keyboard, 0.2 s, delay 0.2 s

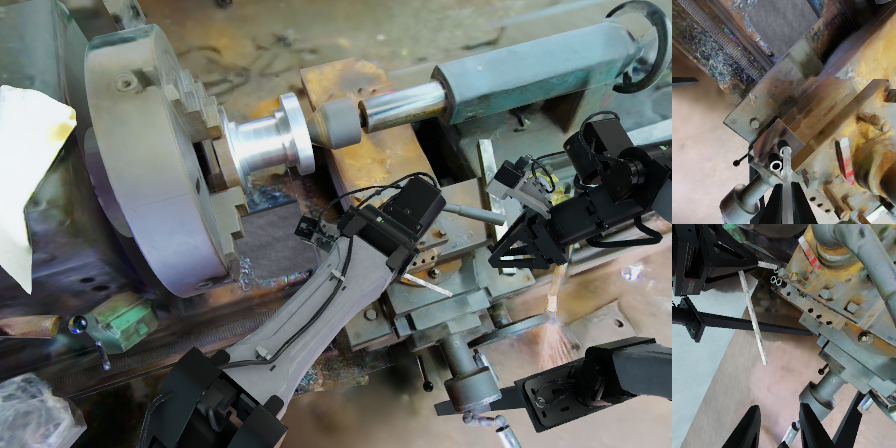R 241 615 230, -68 71 -16, 45 59 67, 29. L 46 671 242, -5 95 30, 40 -26 88, 7. Camera 893, 0 91 41, 100 0 0

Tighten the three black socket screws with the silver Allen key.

L> a2 s2 e7 j1 x7
